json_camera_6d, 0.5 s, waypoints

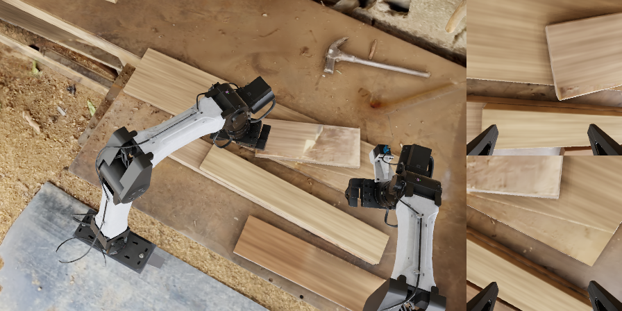R 330 98 1064, -17 11 98, 98 9 16, 95. L 27 -41 1107, 17 28 94, 95 22 -24, 95. Camera 1144, 0 -31 -95
{"right": {"position": [0.330, 0.098, 1.064], "rotation": [0.068, -0.990, 0.127, 0.984, 0.087, 0.157], "gripper": 0.095}, "left": {"position": [0.027, -0.041, 1.107], "rotation": [0.277, -0.933, 0.230, 0.946, 0.222, -0.238], "gripper": 0.095}}

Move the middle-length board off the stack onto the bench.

{"right": {"position": [0.313, -0.013, 1.108], "rotation": [-0.075, -0.996, -0.047, 0.978, -0.083, 0.191], "gripper": 0.095}, "left": {"position": [0.084, -0.049, 1.122], "rotation": [0.346, -0.917, 0.199, 0.925, 0.298, -0.237], "gripper": 0.095}}
